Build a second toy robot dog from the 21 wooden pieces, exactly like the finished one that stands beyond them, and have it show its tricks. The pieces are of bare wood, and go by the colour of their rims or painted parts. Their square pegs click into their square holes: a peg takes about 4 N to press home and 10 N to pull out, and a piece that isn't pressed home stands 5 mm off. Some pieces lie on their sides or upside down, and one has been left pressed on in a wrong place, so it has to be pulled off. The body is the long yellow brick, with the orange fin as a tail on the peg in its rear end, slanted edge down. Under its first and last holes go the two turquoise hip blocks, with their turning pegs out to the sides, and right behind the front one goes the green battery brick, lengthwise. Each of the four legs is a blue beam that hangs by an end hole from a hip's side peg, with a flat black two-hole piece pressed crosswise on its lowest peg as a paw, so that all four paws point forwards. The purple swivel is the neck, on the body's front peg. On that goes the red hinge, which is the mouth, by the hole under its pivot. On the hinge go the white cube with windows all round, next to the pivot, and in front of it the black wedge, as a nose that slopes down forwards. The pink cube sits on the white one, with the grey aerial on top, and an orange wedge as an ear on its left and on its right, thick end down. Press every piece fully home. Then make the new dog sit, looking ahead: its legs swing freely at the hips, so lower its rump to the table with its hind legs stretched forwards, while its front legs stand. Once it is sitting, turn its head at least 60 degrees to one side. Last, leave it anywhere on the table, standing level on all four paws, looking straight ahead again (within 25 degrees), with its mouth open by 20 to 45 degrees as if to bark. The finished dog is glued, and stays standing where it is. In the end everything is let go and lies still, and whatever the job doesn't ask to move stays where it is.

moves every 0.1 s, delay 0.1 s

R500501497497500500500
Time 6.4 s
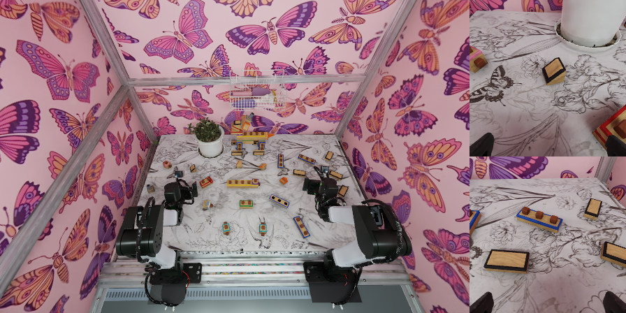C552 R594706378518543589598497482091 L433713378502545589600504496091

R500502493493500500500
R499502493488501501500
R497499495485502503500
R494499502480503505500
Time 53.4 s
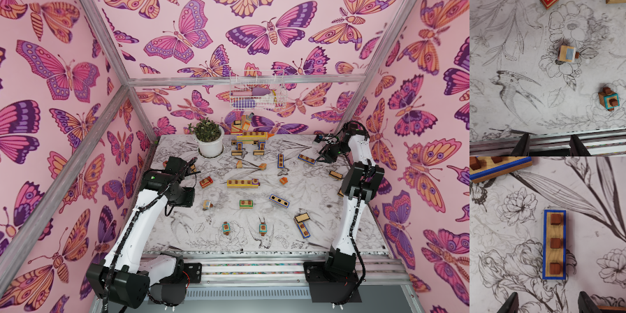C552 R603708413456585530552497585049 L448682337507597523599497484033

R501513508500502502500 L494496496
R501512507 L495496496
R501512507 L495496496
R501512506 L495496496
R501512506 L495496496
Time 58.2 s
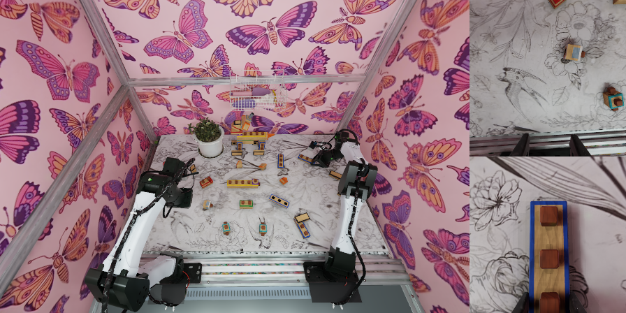C552 R601724417454584530555500583031 L446681335504597524599499487033

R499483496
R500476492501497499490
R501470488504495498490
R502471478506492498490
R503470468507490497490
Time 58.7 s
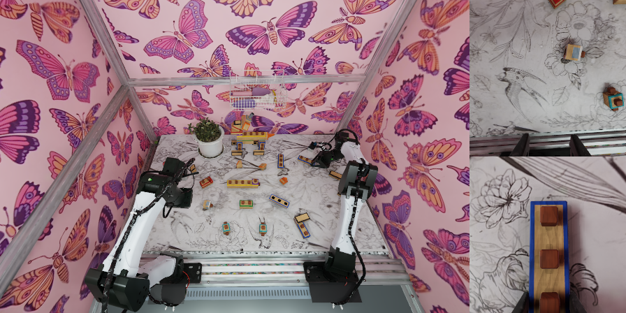C552 R601724415454584528554503584031 L446681335504597524599499487033

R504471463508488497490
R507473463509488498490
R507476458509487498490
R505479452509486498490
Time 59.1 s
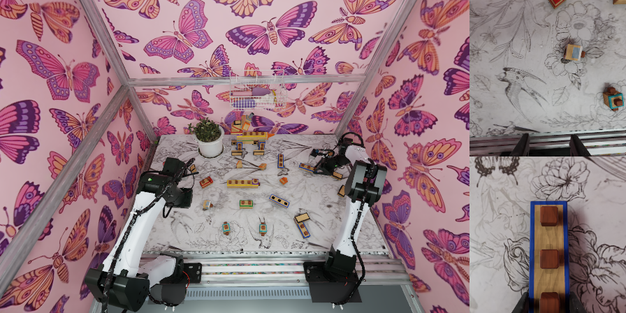C552 R600721399451585521545504589031 L446681335504597524599499487033

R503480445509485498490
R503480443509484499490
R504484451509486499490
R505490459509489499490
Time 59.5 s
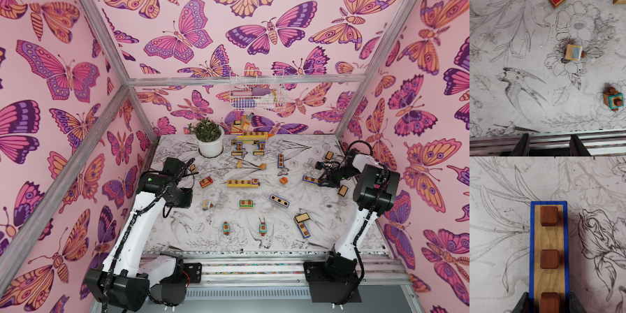C552 R600720379449585516535504594031 L446681335504597524599499487033

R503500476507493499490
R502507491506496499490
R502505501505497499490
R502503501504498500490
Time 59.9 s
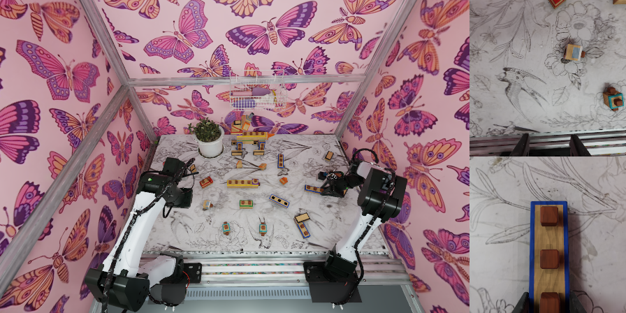C552 R601723370448584515530502595031 L446681335504597524599499487033

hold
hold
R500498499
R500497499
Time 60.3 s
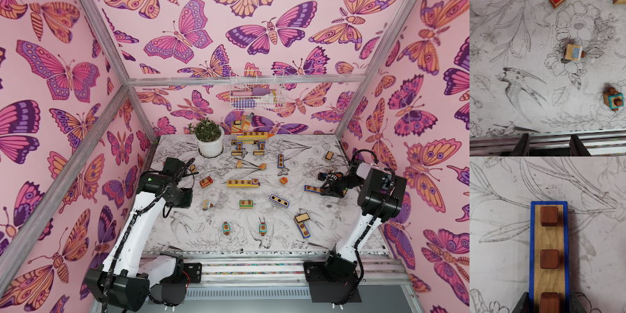C552 R601724370448584516529499596031 L446681335504597524599499487033

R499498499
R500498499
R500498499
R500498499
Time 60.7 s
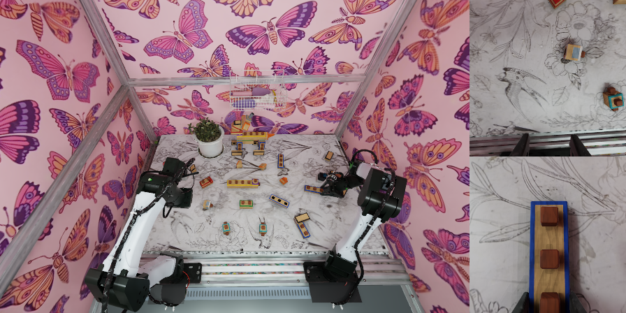C552 R601724370448584516528498596031 L446681335504597524599499487033

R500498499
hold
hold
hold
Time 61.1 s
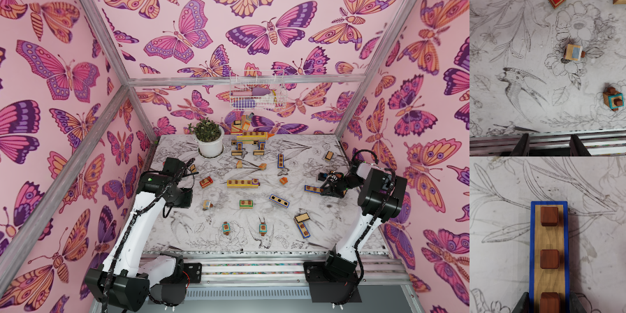C552 R601723370447583516528499596031 L446681335504597524599499487033

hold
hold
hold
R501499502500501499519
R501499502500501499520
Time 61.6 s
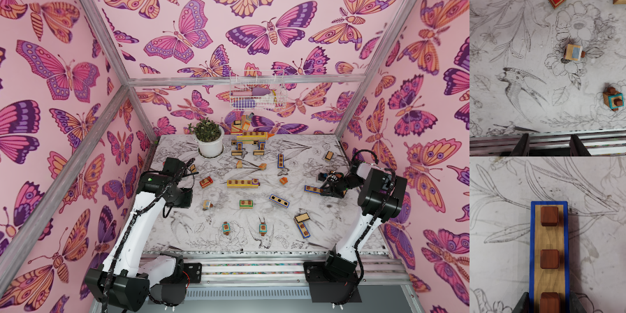C552 R601723369447583515528500596031 L446681335504597524599499487033

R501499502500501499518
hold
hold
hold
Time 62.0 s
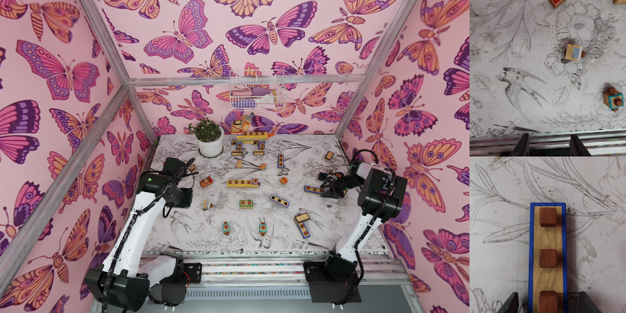C552 R601723370447583516528499596049 L446681335504597524599499487033

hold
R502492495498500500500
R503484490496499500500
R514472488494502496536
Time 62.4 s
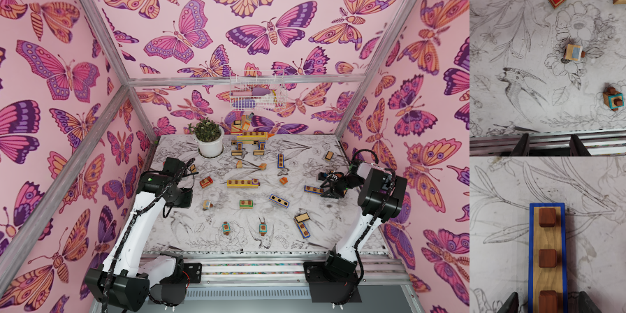C552 R601723370447583515529501596049 L446681335504597524599499487033

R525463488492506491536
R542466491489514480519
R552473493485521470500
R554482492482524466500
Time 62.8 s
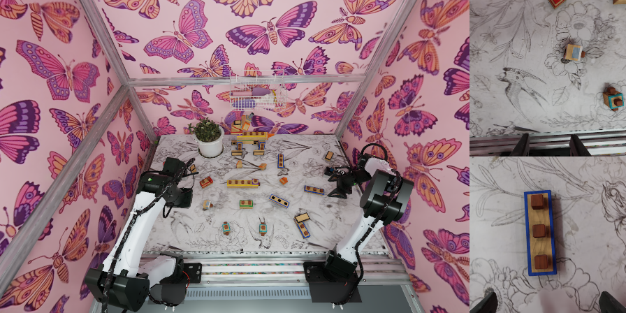C552 R609714370457589515537502593084 L446681335504597524599499487033

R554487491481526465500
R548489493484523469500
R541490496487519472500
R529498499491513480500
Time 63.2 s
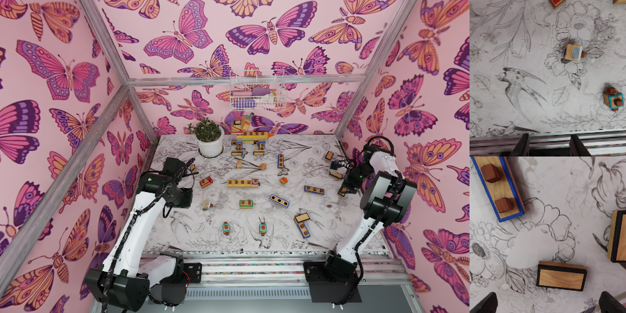C552 R623709371488599509558500581084 L446681335504597524599499487033

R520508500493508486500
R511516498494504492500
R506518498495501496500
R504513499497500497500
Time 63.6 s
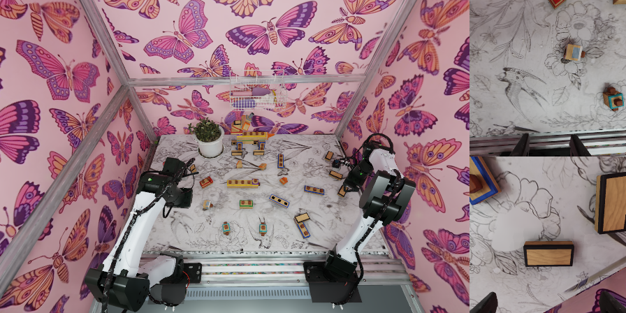C552 R628709372500600504565497576084 L446681335504597524599499487033

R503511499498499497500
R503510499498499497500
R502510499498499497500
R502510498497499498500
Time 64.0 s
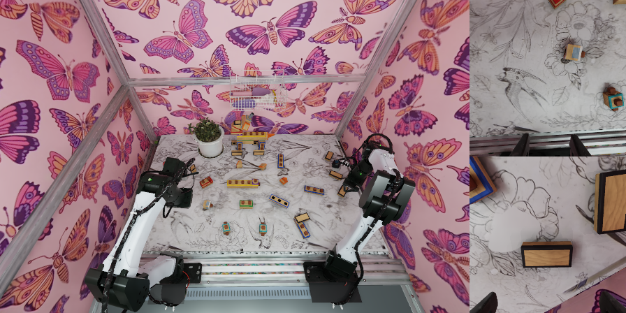C552 R628710372501600504565497576084 L446681335504597524599499487033

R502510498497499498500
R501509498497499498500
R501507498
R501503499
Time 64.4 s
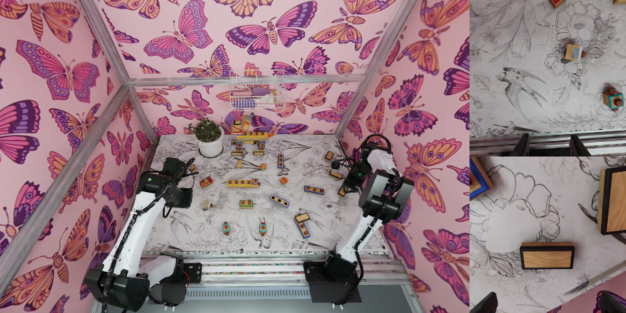C552 R629712372502600502565497576084 L446681335504597524599499487033

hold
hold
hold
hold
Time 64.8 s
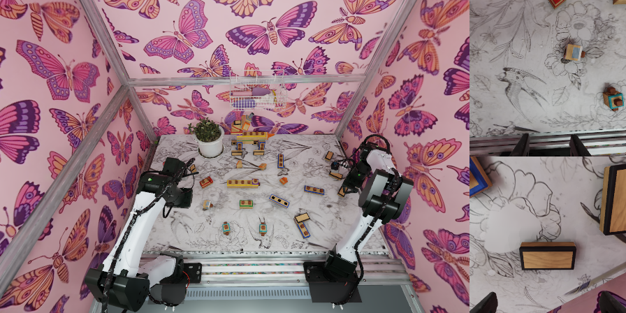C552 R629713372503600501565497576084 L446681335504597524599499487033

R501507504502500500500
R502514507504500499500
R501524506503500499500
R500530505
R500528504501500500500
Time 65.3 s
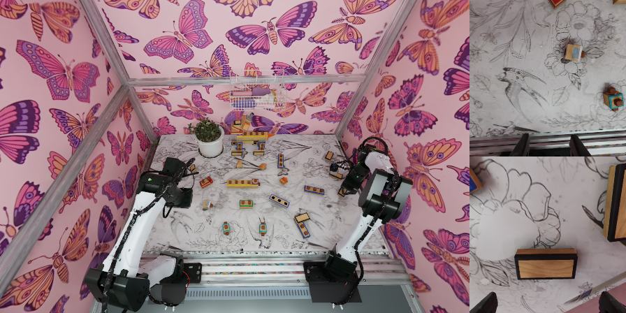C552 R629718372504600502565496576084 L446681335504597524599499487033

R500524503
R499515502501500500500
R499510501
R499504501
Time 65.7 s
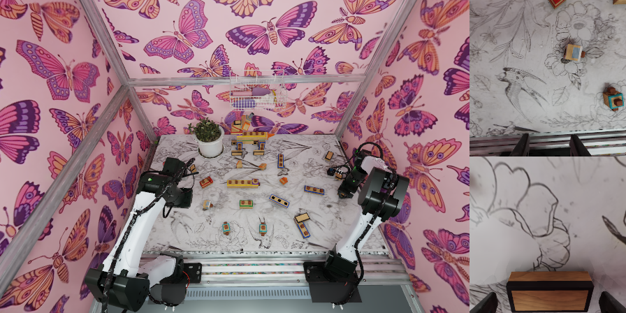C552 R629725371503600501564497576084 L446681335504597524599499487033

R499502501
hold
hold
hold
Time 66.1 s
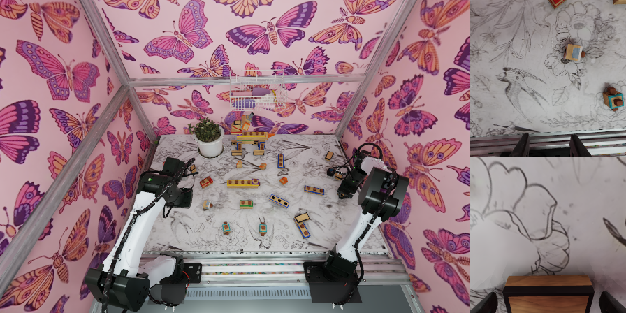C552 R629726372503600502564496576084 L446681335504597524599499487033

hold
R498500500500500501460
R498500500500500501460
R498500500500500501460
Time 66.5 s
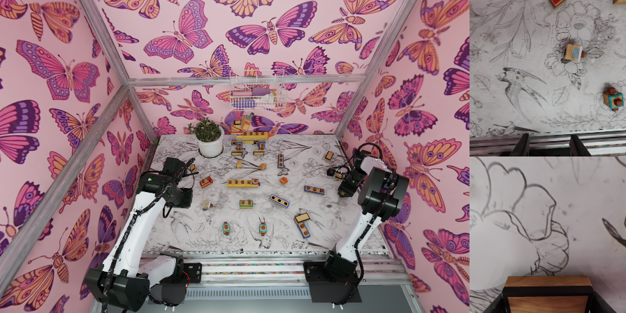C552 R629726372504600502564496576067 L446681335504597524599499487033

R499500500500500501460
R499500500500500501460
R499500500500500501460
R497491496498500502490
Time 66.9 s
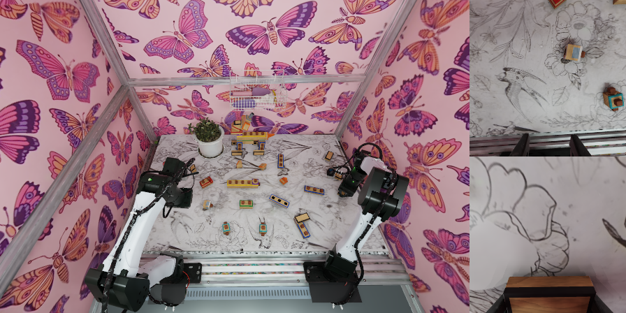C552 R629726372504600502564496576063 L446681335504597524599499487033

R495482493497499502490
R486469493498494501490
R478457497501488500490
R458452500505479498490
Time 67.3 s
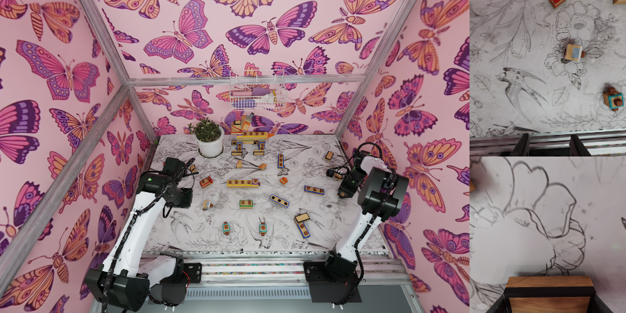C552 R626725369501600497563501578063 L446681335504597524599499487033

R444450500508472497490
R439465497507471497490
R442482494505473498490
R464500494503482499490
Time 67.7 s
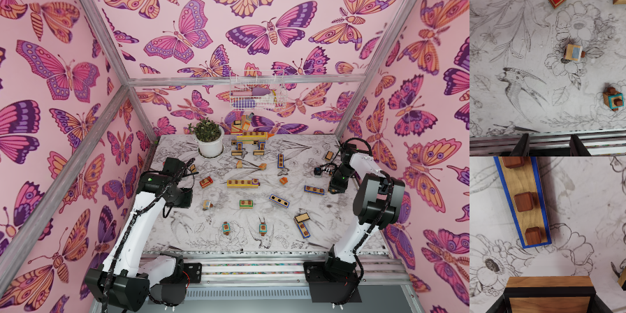C552 R610713369503600504543495590063 L446681335504597524599499487033

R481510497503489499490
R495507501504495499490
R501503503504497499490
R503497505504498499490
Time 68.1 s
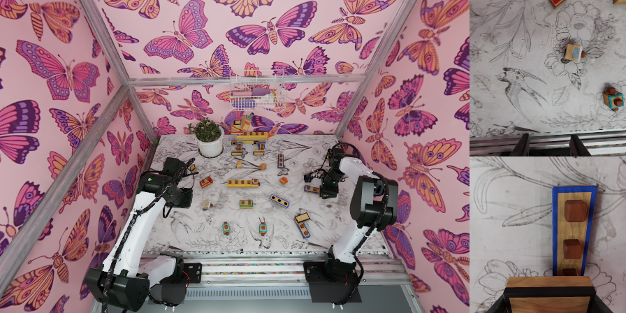C552 R599718365502600501529498596063 L446681335504597524599499487033

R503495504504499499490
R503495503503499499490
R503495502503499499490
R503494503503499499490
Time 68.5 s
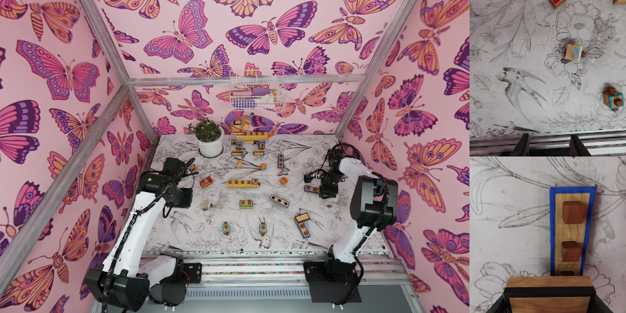C552 R599719365502600502529497596063 L446681335504597524599499487033

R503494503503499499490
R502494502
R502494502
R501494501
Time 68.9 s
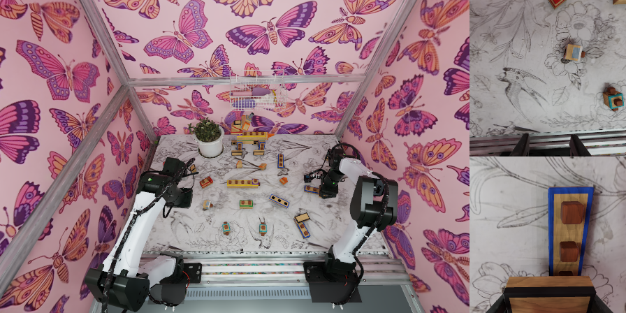C552 R599719366502600503528496596063 L446681335504597524599499487033

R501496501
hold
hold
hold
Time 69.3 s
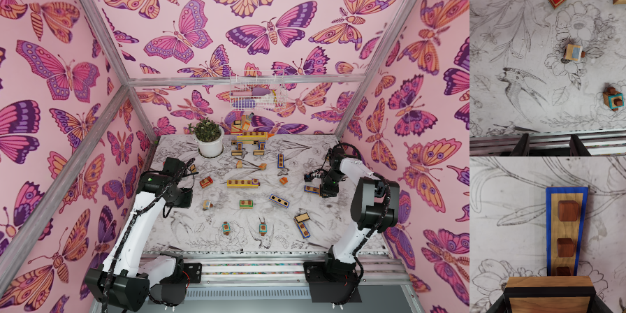C552 R599717366502600505528494596063 L446681335504597524599499487033

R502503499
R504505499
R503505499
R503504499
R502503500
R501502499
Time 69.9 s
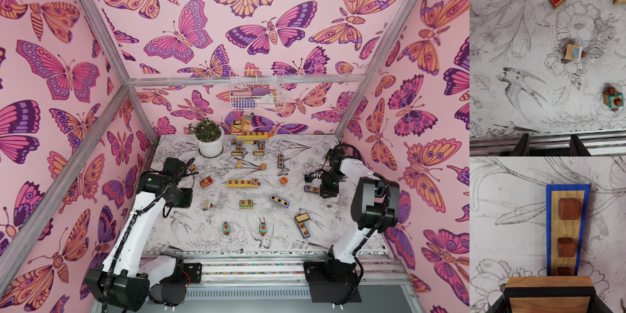C552 R599718366502600506527494596063 L446681335504597524599499487033

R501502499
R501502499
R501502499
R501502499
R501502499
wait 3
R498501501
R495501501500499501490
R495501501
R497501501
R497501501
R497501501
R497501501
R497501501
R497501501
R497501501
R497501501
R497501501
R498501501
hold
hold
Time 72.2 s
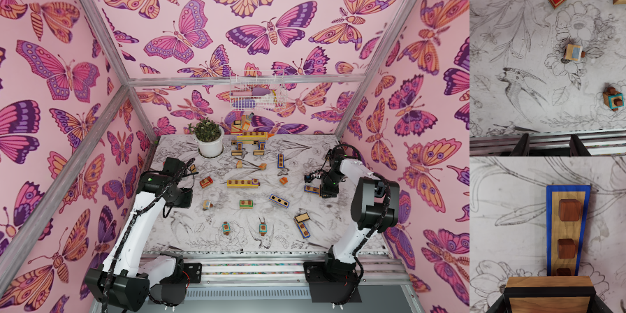C552 R599718366502600506527494596063 L446681335504597524599499487033

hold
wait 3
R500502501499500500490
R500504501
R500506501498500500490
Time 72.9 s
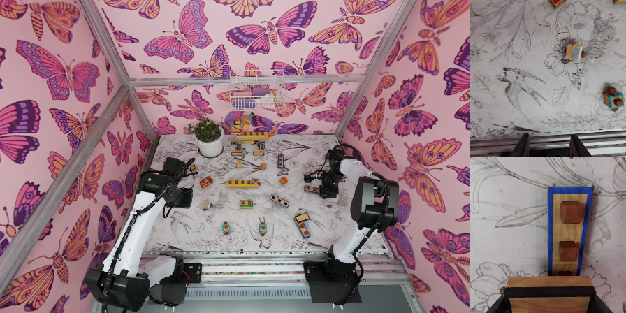C552 R599719366502600505527495596063 L446681335504597524599499487033

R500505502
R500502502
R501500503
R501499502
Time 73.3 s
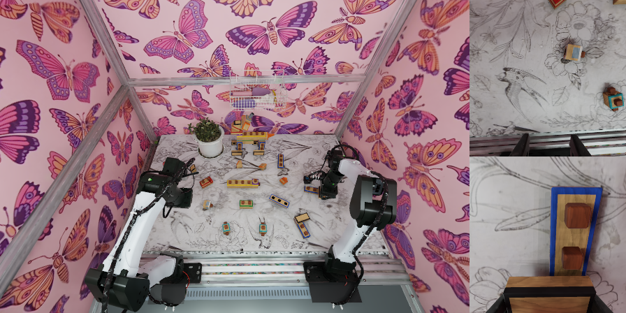C552 R599721366501600503527497596063 L446681335504597524599499487033

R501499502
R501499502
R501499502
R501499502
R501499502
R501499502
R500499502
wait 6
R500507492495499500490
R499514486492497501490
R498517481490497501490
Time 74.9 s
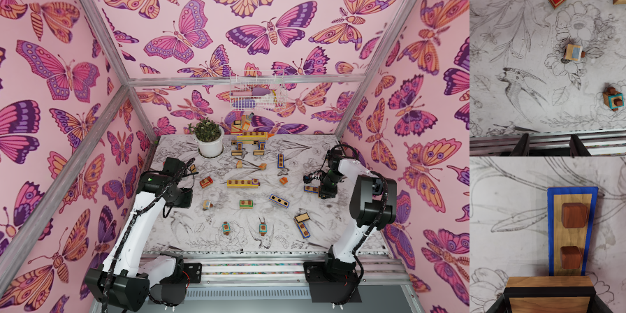C552 R599721366501600504527496596063 L446681335504597524599499487033

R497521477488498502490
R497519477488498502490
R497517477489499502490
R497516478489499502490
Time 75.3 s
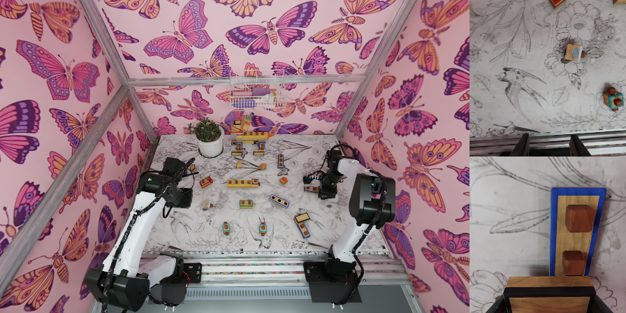C552 R599722366501600502526498597063 L446681335504597524599499487033

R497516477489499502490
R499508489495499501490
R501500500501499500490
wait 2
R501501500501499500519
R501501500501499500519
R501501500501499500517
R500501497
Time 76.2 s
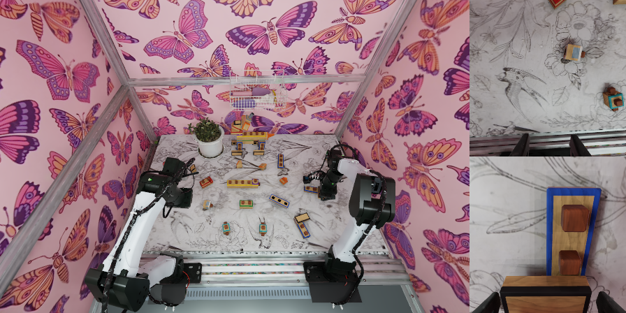C552 R599722367501600503525497597080 L446681335504597524599499487033

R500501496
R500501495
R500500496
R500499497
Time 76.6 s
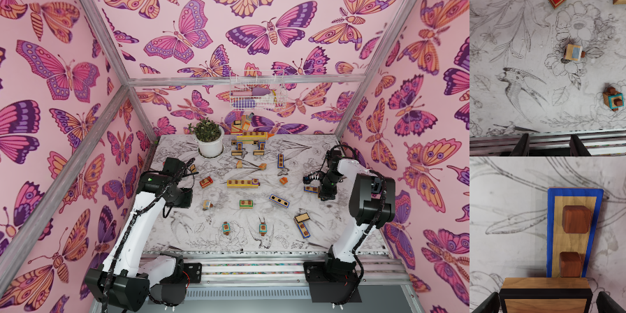C552 R599723367501600503524497597080 L446681335504597524599499487033

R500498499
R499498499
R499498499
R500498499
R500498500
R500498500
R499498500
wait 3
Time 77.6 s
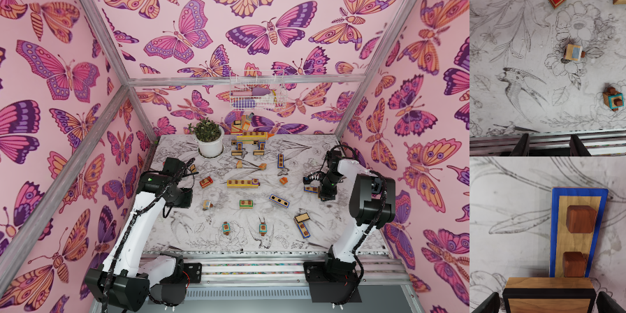C552 R599722366501600503524497597080 L446681335504597524599499487033

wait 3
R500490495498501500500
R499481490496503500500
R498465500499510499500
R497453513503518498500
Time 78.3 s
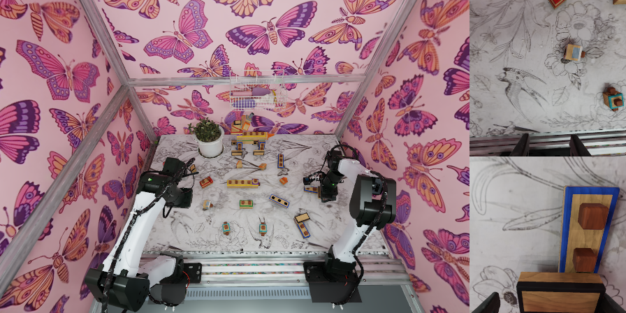C552 R598720364501600500526500597080 L446681335504597524599499487033

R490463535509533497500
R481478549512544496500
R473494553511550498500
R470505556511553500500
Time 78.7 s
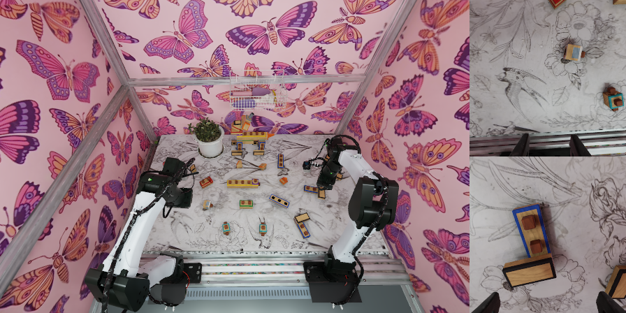C552 R594707376504599511551489585080 L446681335504597524599499487033

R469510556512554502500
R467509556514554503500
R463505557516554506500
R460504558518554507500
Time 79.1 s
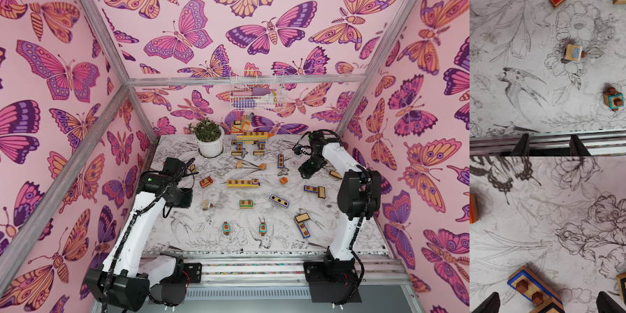C552 R583707390506598517584486552080 L446681335504597524599499487033

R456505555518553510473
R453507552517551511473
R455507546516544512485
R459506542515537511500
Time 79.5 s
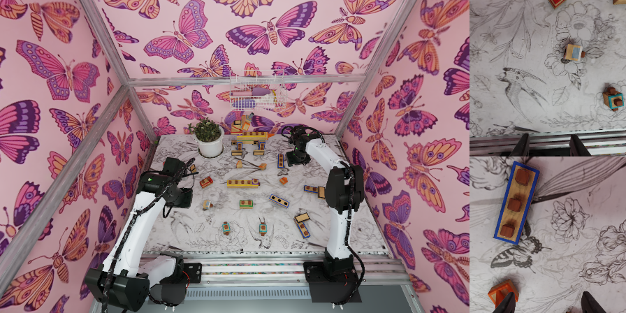C552 R568706403507596527599491508054 L446681335504597524599499487033

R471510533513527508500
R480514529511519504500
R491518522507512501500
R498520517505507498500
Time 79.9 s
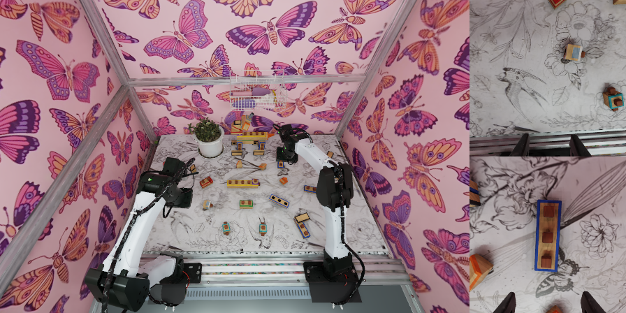C552 R558707409505594533599500485054 L446681335504597524599499487033

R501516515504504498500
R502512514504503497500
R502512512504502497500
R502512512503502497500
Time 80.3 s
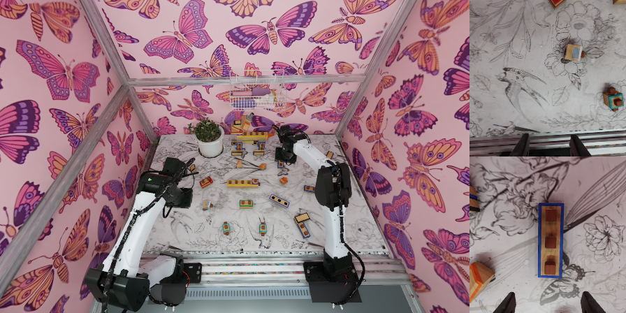C552 R558709410505594534598501483054 L446681335504597524599499487033

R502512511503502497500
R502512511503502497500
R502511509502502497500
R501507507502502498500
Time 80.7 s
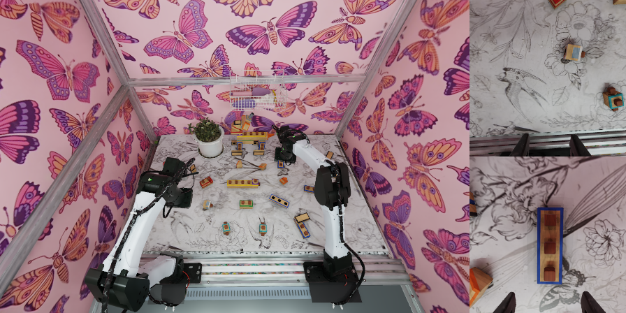C552 R558711411506594535598500482054 L446681335504597524599499487033

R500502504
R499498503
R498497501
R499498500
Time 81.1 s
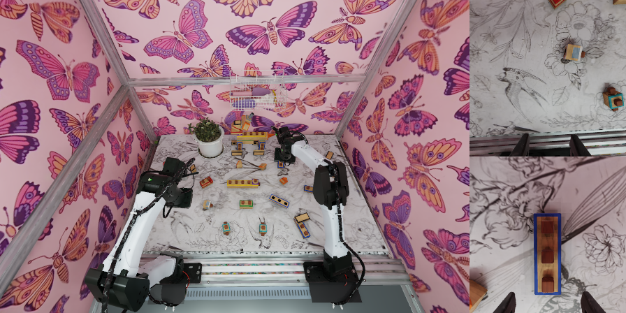C552 R559712413509593536598499480054 L446681335504597524599499487033

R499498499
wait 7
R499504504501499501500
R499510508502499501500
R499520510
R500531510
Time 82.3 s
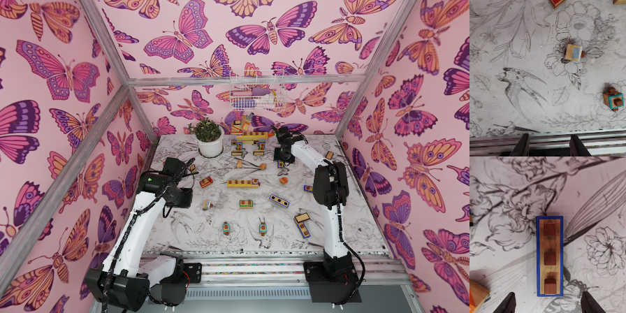C552 R558712413508592537598499480054 L446681335504597524599499487033

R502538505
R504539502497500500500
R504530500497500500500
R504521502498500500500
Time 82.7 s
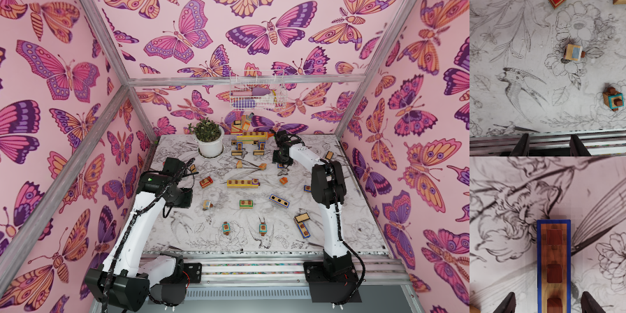C552 R558720415508592538598500480054 L446681335504597524599499487033

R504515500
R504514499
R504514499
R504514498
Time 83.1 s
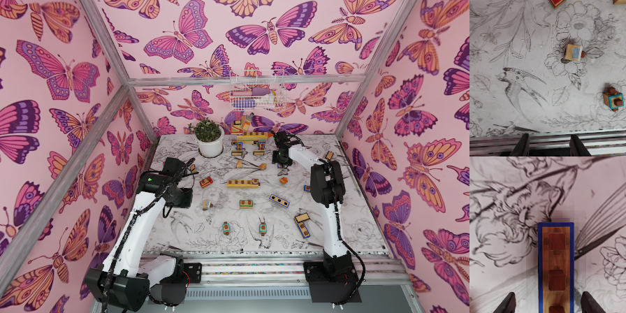C552 R558721416508592538598500480054 L446681335504597524599499487033

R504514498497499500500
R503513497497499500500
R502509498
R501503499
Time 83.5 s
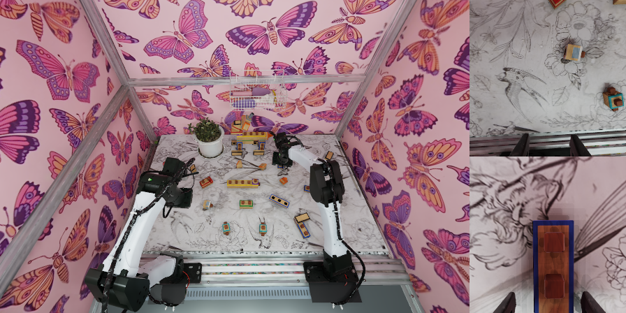C552 R558724415508593536598499480054 L446681335504597524599499487033

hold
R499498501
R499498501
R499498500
